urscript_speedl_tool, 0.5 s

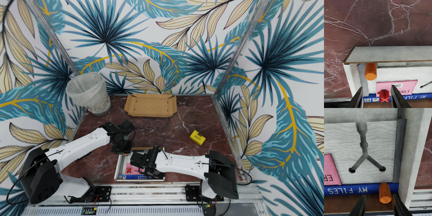R -24 728 130, 3 100 3, 100 -3 -5, 40. L -204 716 234, 7 100 -6, 100 -7 1, 40. Camera 798, 1 78 62, 100 -1 0

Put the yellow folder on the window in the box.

speedl(in_tool([0.000, -0.002, -0.022, 0.01, -0.01, 0.00]), a=5) # right
rq_move(146) # right
speedl(in_tool([0.002, -0.001, -0.021, 0.00, 0.00, 0.00]), a=5) # left
rq_move(147) # left
